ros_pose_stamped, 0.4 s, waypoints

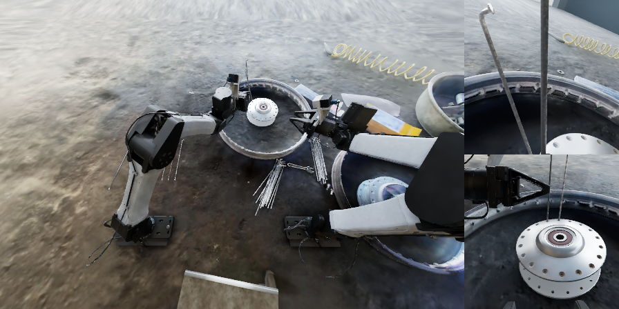R 408 -266 143, 61 76 -23, 78 -63 -2, 39. L 559 -80 124, 77 -63 -9, -58 -75 32, 2. Camera 50 -9 562, 41 0 -91, 1 -100 0
right_pose: {position: {x: 0.4080, y: -0.2661, z: 0.1427}, orientation: {x: -0.710, y: -0.333, z: -0.556, w: 0.276}}
right_gripper: {position: 0.0393}
left_pose: {position: {x: 0.5588, y: -0.0803, z: 0.1243}, orientation: {x: 0.726, y: -0.132, z: 0.591, w: 0.325}}
left_gripper: {position: 0.0023}

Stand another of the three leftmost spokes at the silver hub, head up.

right_pose: {position: {x: 0.4081, y: -0.2661, z: 0.1429}, orientation: {x: -0.710, y: -0.333, z: -0.557, w: 0.275}}
right_gripper: {position: 0.0403}
left_pose: {position: {x: 0.5597, y: -0.0781, z: 0.1213}, orientation: {x: 0.731, y: -0.131, z: 0.590, w: 0.319}}
left_gripper: {position: 0.0000}
